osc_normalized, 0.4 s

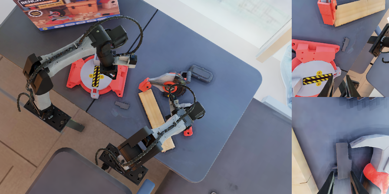R 290 -299 15, 12 10 -99, 72 -69 2, 29. L 283 18 166, -22 -36 -90, -74 -54 40, 23. Camera 75 -276 1355, 17 11 -98, 55 -83 0

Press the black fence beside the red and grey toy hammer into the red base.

[-0.050, -0.032, 0.001, 0.004, 0.000, 0.115, 0.73, 0.000, 0.000, 0.000, 0.000, 0.000, 0.000, 0.52]
